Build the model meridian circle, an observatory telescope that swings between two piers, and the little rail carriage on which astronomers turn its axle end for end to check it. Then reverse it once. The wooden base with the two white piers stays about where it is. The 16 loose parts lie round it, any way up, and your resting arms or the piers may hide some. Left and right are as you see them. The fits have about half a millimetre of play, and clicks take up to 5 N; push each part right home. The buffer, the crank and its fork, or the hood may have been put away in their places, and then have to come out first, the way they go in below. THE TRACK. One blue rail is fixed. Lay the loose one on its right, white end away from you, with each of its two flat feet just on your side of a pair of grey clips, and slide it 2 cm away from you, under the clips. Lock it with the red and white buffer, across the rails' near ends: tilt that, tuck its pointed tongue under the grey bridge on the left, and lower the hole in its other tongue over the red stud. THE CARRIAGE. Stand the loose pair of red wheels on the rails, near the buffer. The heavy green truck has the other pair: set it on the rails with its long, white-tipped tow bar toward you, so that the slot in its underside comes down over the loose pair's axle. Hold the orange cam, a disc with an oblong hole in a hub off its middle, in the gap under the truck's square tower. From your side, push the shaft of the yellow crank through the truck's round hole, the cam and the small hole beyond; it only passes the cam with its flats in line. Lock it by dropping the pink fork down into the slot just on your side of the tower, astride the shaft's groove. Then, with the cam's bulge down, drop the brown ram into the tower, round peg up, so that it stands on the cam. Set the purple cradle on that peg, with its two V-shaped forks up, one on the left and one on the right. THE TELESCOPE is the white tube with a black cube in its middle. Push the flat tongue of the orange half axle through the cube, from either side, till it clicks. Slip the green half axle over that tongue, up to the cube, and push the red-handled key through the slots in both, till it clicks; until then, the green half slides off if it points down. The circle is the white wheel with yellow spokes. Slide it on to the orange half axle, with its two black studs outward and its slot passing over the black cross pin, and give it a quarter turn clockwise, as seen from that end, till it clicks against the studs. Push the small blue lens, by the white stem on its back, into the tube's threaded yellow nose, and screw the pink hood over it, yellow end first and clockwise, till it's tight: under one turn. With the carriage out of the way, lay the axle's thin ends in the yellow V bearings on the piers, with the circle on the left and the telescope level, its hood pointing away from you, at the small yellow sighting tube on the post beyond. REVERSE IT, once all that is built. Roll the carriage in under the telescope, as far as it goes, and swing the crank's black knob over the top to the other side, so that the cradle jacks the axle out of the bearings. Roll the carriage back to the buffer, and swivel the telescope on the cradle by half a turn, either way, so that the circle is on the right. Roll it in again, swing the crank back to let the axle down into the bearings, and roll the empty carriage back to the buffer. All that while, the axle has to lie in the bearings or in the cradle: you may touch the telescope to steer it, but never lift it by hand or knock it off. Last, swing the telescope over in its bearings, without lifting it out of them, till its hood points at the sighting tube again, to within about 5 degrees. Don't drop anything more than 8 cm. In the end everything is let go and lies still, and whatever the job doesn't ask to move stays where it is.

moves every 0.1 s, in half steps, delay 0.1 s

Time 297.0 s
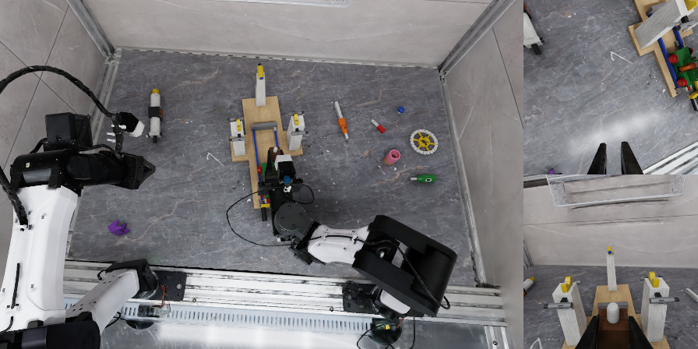C570 R507661321488496599599506512025 L436659312537586535591473470013

R504528470493500486490
R507530479493500488490
R507530481493500488490
R507532481495500488490
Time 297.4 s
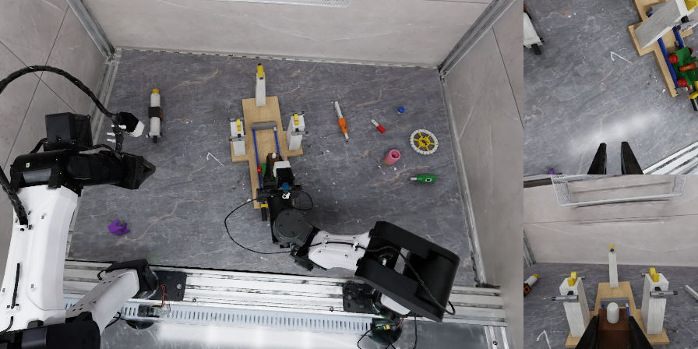C570 R506662318488497599599505512025 L436659312537586535591473470013

R505538484495498488490
R503538488495498490490
R503534492495498490490
R501536492495498490490
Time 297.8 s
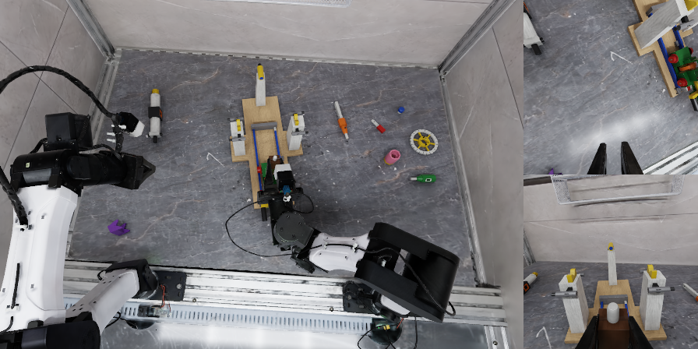C570 R507663317488497599599505512025 L436659312537586535591473470013

R501536492495498488490
R500536494495498488490
R500538494495498488490
R500538494493498488490
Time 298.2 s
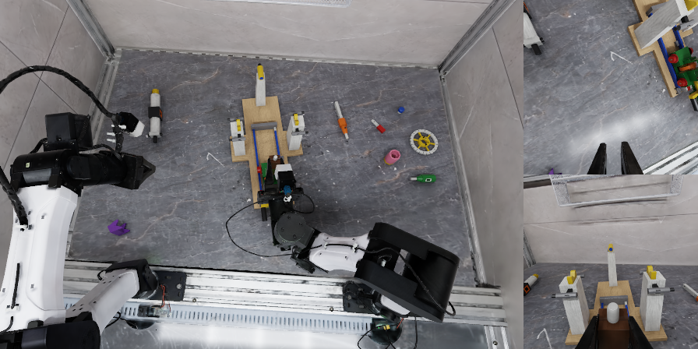C570 R507663316489497599599506512025 L436659312537586535591473470013

R500534494495498488490
R500518494497498492490
R498512498
R500504500
